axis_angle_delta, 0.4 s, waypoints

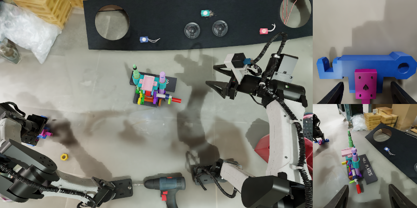R 329 -213 295, 57 75 -34, 79 -61 -1, 61. L 291 514 37, 8 18 -98, 91 -41 0, 72. Camera 87 17 829, 30 -5 -95, -15 -99 0

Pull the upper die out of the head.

right position: 0.0 0.0 0.0; rotation: -0.34 -0.94 0.07 0.1; gripper: 6.2
left position: -0.5 -0.7 0.4; rotation: -0.76 0.21 -0.62 1.6; gripper: 7.2
